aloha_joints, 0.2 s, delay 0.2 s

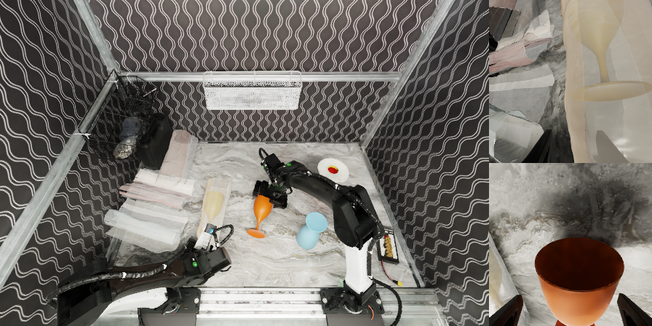R joints 35 117 92 -52 -13 50, 345 -26 78, 5 32 -95, -25 -91 -32, 95. L joints -64 60 16 -33 -52 -35, 186 234 59, 77 23 -60, -13 -86 -50, 42. Camera -120 56 908, 63 0 -78, 0 -100 0
[-1.113, 1.039, 0.287, -0.573, -0.915, -0.604, 0.43, 0.602, 2.045, 1.610, -0.904, -0.230, 0.876, 0.99]

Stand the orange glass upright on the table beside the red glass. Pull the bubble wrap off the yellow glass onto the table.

[-1.105, 1.051, 0.271, -0.538, -0.924, -0.598, 0.44, 0.611, 2.110, 1.583, -0.844, -0.224, 0.883, 1.00]
